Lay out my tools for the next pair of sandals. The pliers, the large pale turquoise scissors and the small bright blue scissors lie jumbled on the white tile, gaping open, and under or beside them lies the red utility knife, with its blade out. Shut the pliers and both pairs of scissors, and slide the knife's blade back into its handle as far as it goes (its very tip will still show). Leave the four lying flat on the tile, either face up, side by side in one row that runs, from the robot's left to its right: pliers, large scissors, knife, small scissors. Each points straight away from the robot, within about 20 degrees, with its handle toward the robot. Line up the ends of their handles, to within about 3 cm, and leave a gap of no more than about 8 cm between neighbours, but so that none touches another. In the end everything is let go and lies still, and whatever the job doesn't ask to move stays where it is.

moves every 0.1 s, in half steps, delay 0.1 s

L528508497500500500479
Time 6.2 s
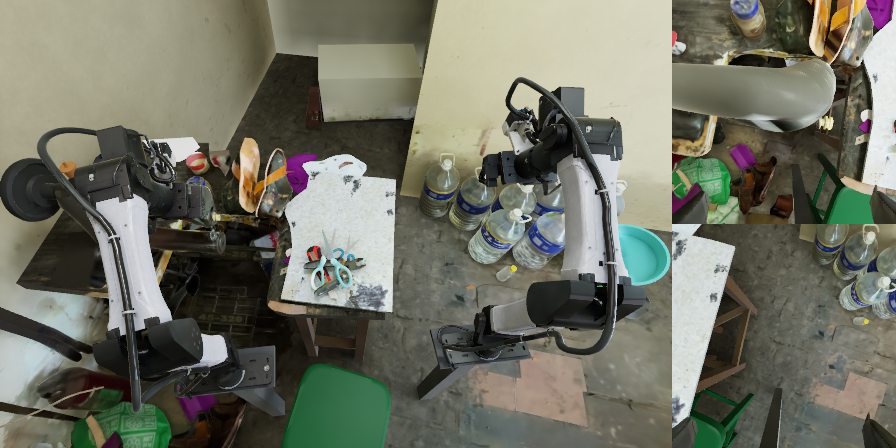C556 R590648379494587548599501511092 L416648360494588548600501509092

L558518495500502500479
L576522493500500500490
L554510490503494502500
L550510490505490503478
L555514488505490503478
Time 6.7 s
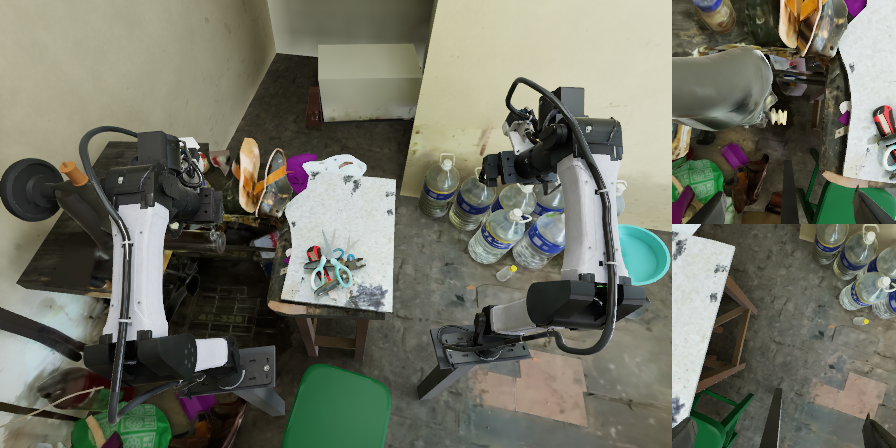C556 R590648379494587548599501511092 L429652360498589546600500504066

L568518487502492504490
L547512490503490502500
L543516492503488502479
L549522494505490503479
L560528492505492503490
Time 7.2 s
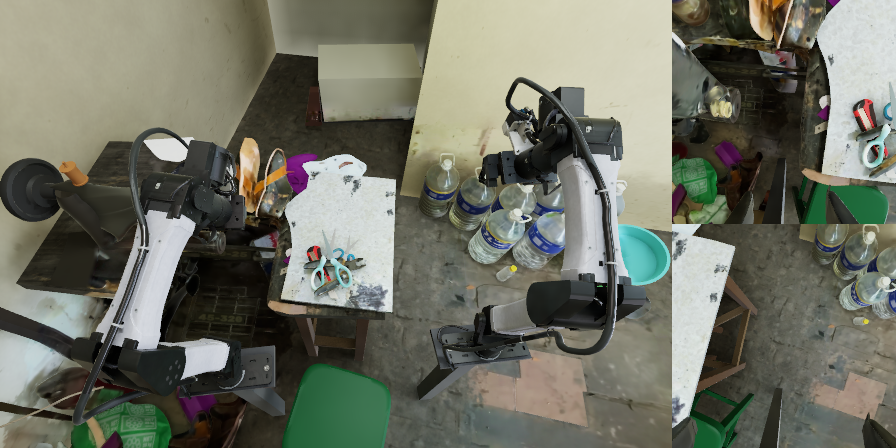C556 R590648379494587548599501511092 L443657359498589545600501502035

L542522494506490502500
L538528494506488502486
L544536495506490502486
L553544492503492502493
L537534495503492502500
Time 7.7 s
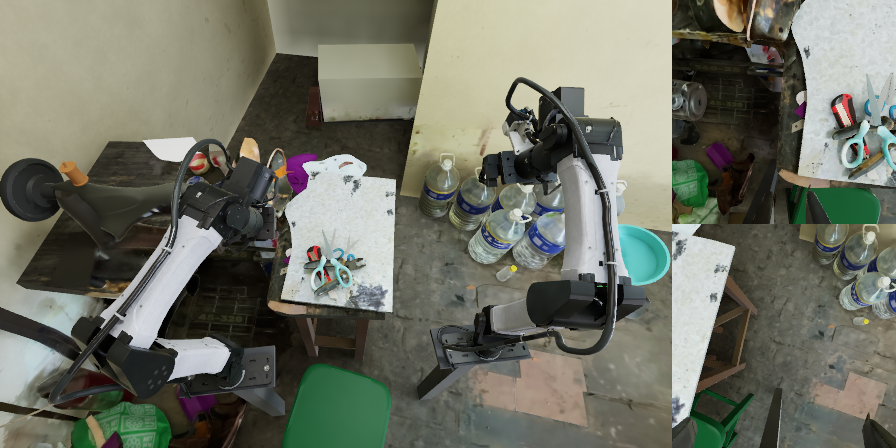C556 R590648379494587548599501511092 L457665357498589546600502501017

L533542500502492504500
L538554501502492504500
L547566497501494506500
L533552497501494506500
L527552499502494504500
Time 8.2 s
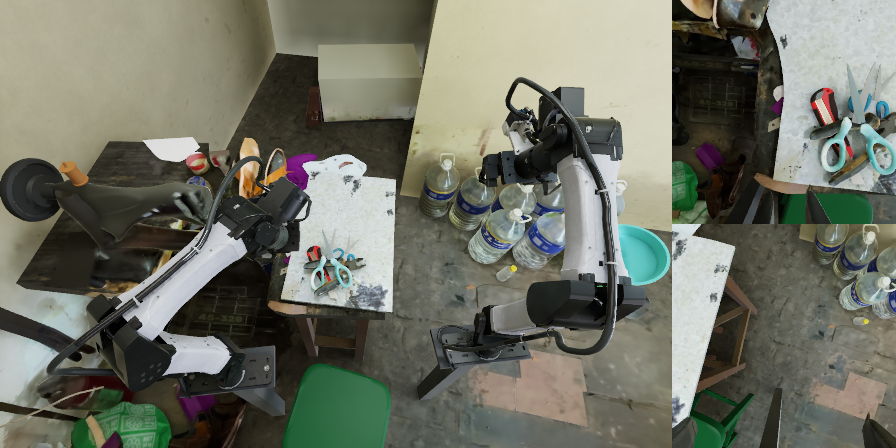C556 R590648379494587548599501511092 L468675356498589546600502501016

L531556501503494502500
L538570496
L527558496500496507500
L524558496501496506500
L529560500
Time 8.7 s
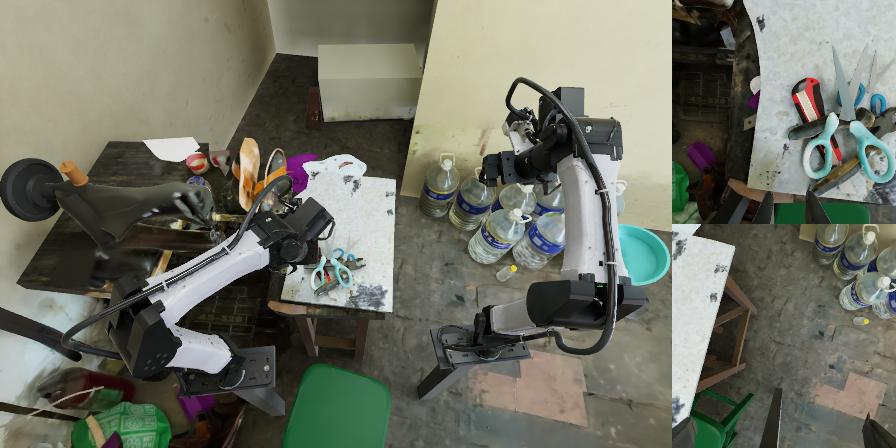C556 R590648379494587548599501511092 L476687355497589546600502502016

L533572497501498506500
L522560495500498507500
L517550497501498506500
L517542499
L516540498
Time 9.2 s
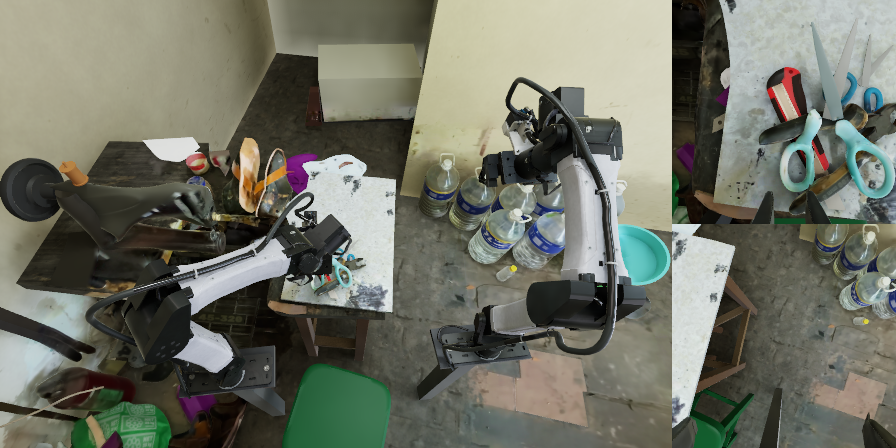C556 R590648379494587548599501511092 L483698354498589546600502501016

L511538498501498506500
L508530498501498506500
L504524501501498506500
L503522499504498505500
L503520499
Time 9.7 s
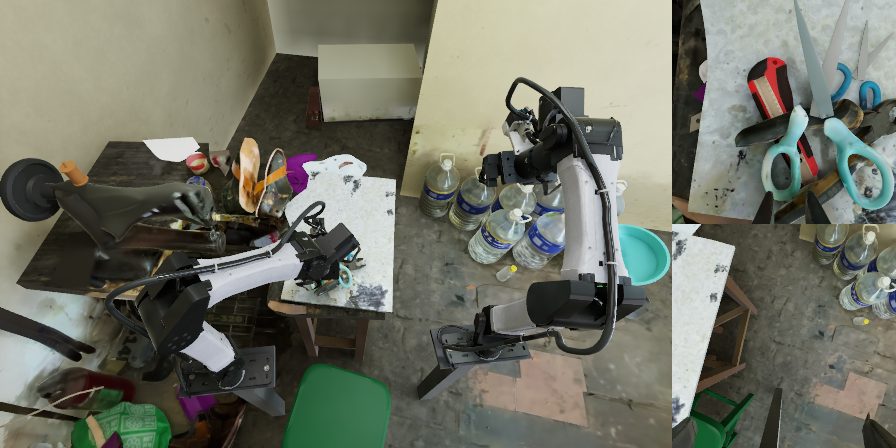C556 R590648379494587548599501511092 L487704354497589545600502502016

L503520499503500507500
L502520501
L501516503
L499510502
L494508501
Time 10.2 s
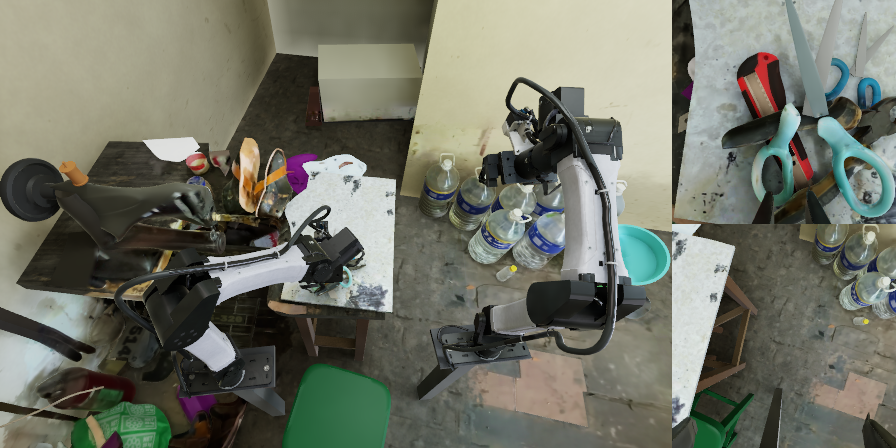C556 R590648379494587548599501511092 L488707353496589545600503501016

L494506501
L494506501
L494506501
L494504501
L497502501
hold
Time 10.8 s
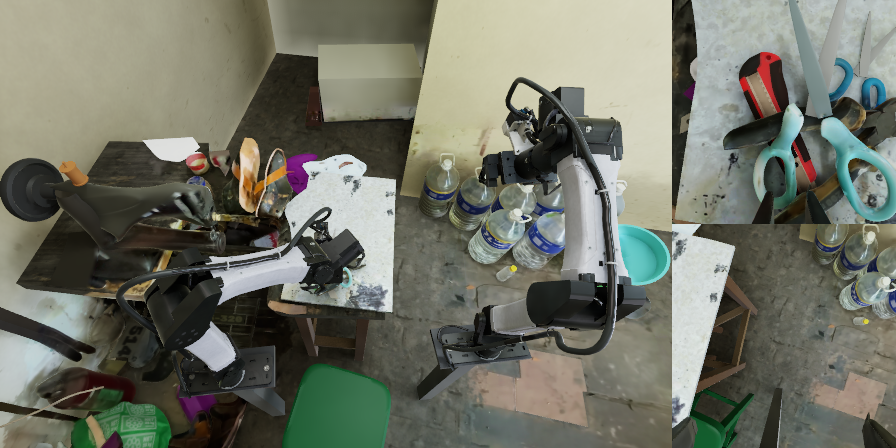C556 R590648379494587548599501511092 L488708354495589546600505502016

hold
hold
hold
L497518498499500497500
L495534497
L490538493
